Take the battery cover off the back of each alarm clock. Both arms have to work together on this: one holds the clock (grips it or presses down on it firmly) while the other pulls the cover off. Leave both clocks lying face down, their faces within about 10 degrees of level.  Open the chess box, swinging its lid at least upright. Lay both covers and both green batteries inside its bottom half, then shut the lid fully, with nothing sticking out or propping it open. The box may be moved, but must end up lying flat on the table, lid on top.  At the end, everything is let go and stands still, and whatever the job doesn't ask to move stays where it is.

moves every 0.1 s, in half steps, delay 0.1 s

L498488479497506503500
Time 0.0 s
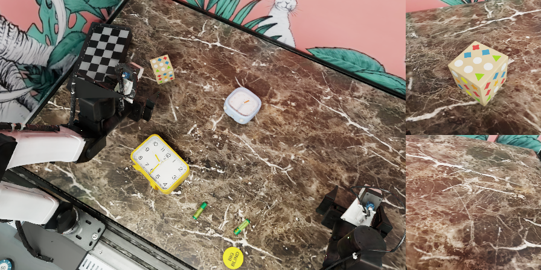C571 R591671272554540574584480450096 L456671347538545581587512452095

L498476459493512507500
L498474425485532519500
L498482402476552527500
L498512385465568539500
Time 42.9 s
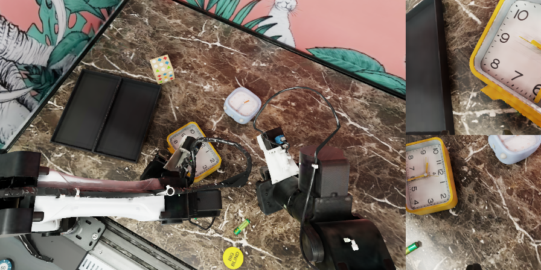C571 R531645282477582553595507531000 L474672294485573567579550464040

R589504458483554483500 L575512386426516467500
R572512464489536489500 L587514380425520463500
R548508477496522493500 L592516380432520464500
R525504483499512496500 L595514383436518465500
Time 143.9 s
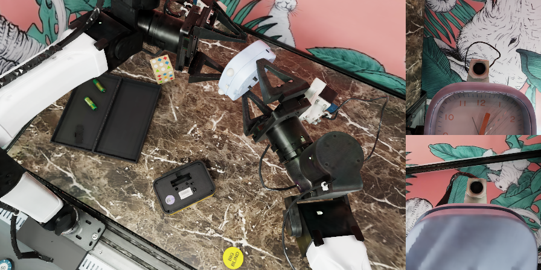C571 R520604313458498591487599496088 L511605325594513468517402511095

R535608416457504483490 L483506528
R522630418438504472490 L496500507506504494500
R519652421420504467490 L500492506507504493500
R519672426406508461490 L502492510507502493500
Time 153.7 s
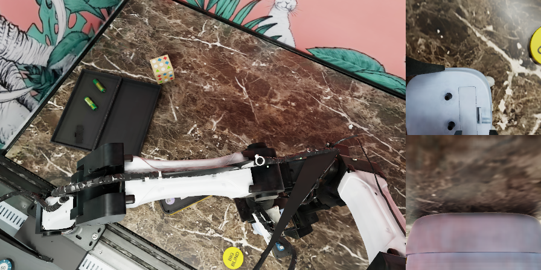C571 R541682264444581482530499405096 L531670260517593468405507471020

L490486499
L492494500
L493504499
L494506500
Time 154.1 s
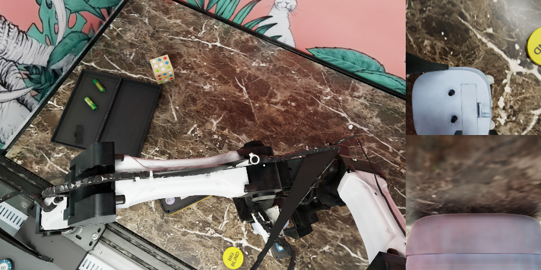C571 R541682264444581482530500405096 L531668260519593468405509471020

L496504499
hold
hold
hold
R499500499497500500460 L503504494497496500492
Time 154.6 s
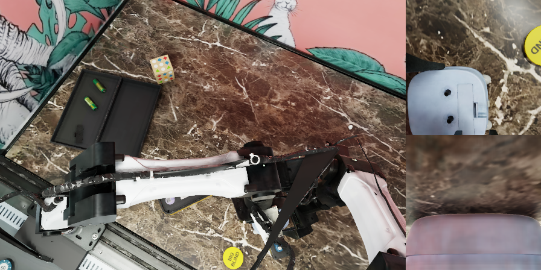C571 R541682264444581482530499405096 L530668260518593468405508470020

R499500499499500501460 L507506490497494500492
R499500499497500500460 L507514490499494499495
R501500499499500499460 L510518490
R500500500500500500460 L510520493
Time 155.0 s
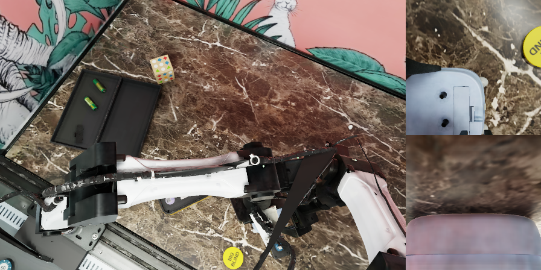C571 R541682264444581482530499405088 L529670260517593468406505467013

L514516494
L516512496
L513510496
L513506496
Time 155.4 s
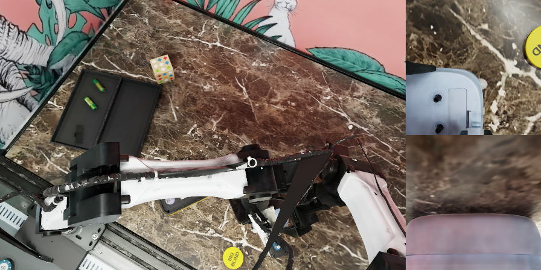C571 R541682264444581482530499405088 L529672260517593468406505466013

L510504496
L510502496
L508502494
L508502494
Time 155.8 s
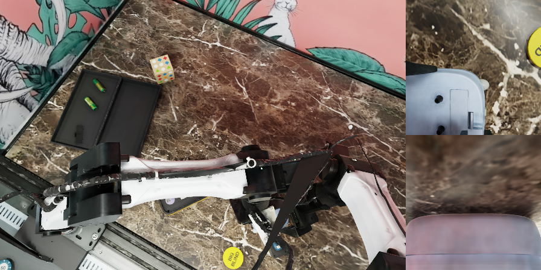C571 R541682264444581482530499405088 L530673260518593468406506466013

L507502496
L506502497
L503502497
L501502496
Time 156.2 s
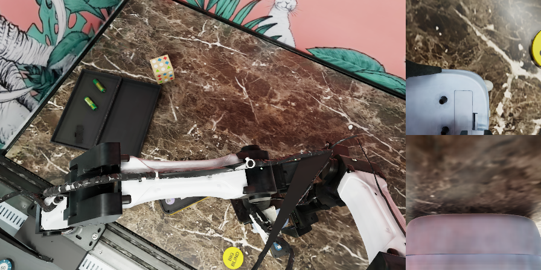C571 R541682264444581482530499405088 L531673260519593468406507466013

hold
hold
hold
hold
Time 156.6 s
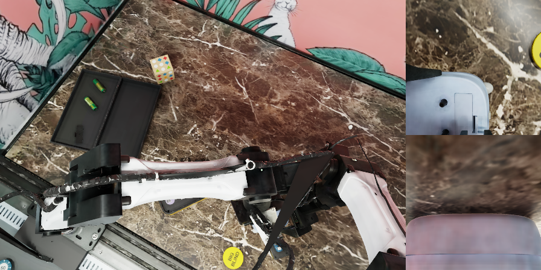C571 R541682264444581482530499405088 L531673259519593468406508467013

hold
L500512500500502503500
L501520499
L501528499
L501534499
L500542500
L499546499
L499542499
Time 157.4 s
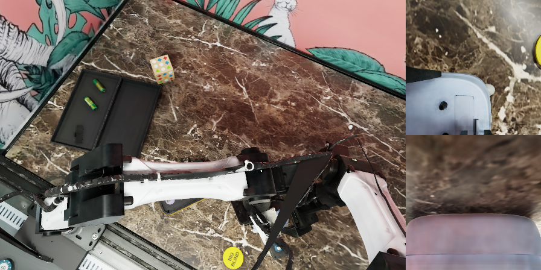C571 R541682264444581482530499405088 L531675259519593468406508467013

L500536500
L500528500
L500524500
L497522500
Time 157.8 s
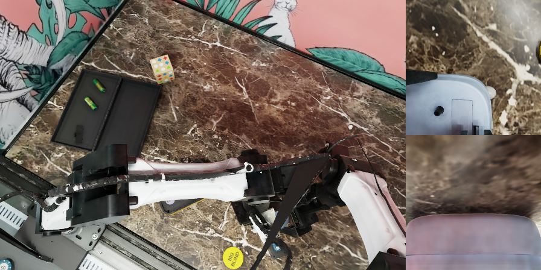C571 R541682264444581482530499405088 L531677259520593468406508467013

L496522499
L496522499
L496522499
L496520499
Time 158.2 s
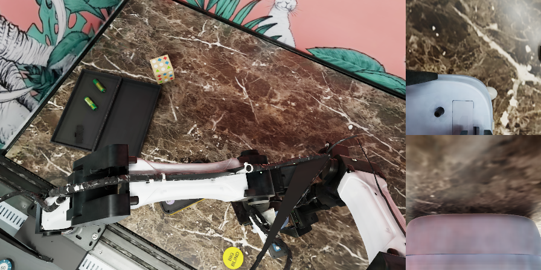C571 R541682264444581482530499405088 L531678259519593468406508467013

L497512500
L499504499
hold
hold
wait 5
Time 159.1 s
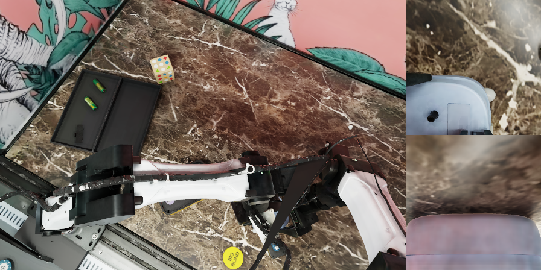C571 R541682264444581482530499405088 L531679259518593468406507467013

hold
L499502501500502500487
L499502501500502500487
L497502500
L496504501
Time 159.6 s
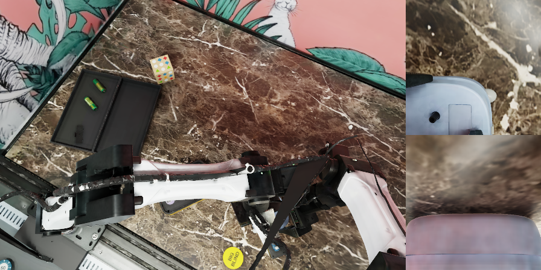C571 R541682264444581482530499405088 L531679259519593467406508468000

L496504501
L496504501
L496498501
L496494501
L497486500
L499480501
L499468501
L499456501
L500442500
L501432501
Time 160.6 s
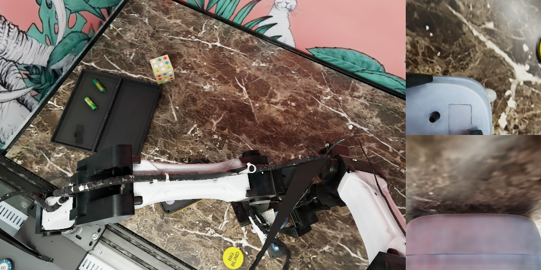C571 R540682263443580482529499404088 L531678259517593467405507468000

R506502500 L504426501
R504502501 L504428501
L504440501
L504452501500498494500
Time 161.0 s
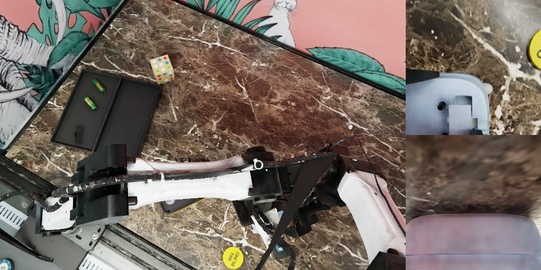C571 R541682263444581481530499405088 L531672259516593467405505469000

L506460503500498494500
L509460503500498492500
L511460503501498490500
L511460503501498490500
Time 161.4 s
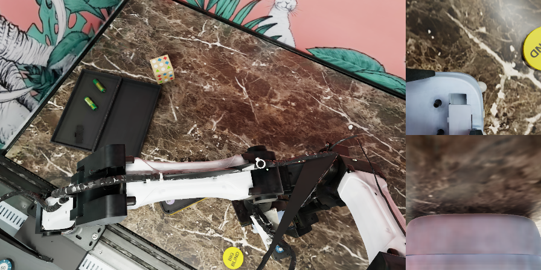C571 R541682263444581482530499405088 L530672259514593467405503469000

L511462503501498490500
L509466503500498492500
L506472503501498493500
L503476503
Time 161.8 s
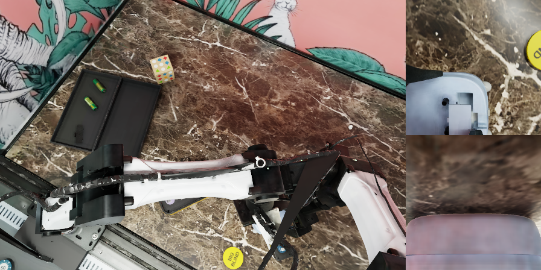C571 R541682263444581482530499405088 L531670259517593467405506469000

L503482500
L501492501
hold
L500506500
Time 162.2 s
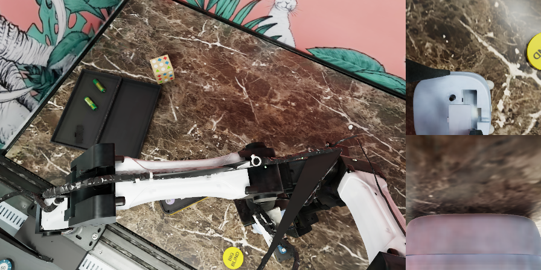C571 R541682263444581482530499405088 L531667259519593467405508469000

L500506500
L500506500
L500506500
L499506501
L499506501
L497506500
L497504500
L497506500
R500500500500500500514 L497490500
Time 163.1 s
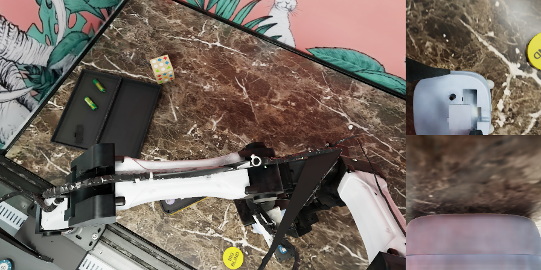C571 R541682263444581482530499405088 L531667259519593468406508468000

R500500500500500500509 L497474500
R500496500500500500508 L459464524499496501500
R500494500 L420460547500490500500
R500478500 L382470563499478501500
